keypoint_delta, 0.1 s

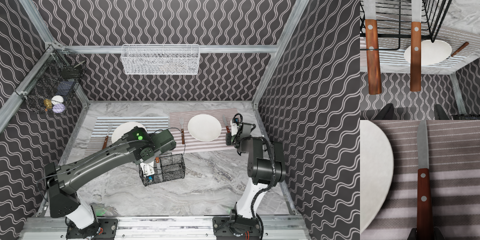R 294 865 569, -7 72 69, 100 4 5, 16. L -151 658 365, -27 80 53, -94 -9 -34, 44. Camera 888, 0 78 62, 100 0 0

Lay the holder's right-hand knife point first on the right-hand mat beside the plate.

R498512493500494504489495504 L500500500504500502496500498
